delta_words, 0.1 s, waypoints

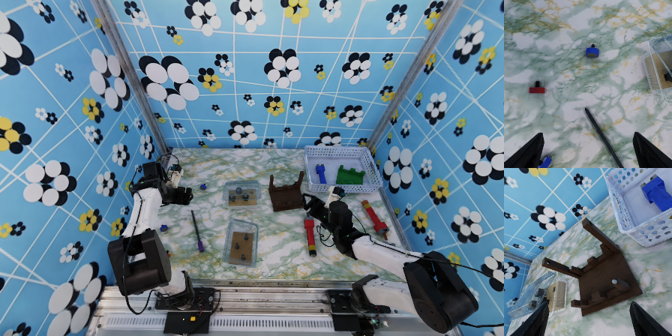R 240 760 458, -30 36 88, 74 68 -3, 79. L -292 746 471, 16 86 48, 98 -9 -17, 82. Camera 896, 0 77 64, 100 0 0

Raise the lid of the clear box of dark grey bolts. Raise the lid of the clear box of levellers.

R left 50 up 20 tipnear 2 ccw 5 tipleft 14 close 3 L right 20 near 40 tipnear 11 cw 7 tipright 10 close 1
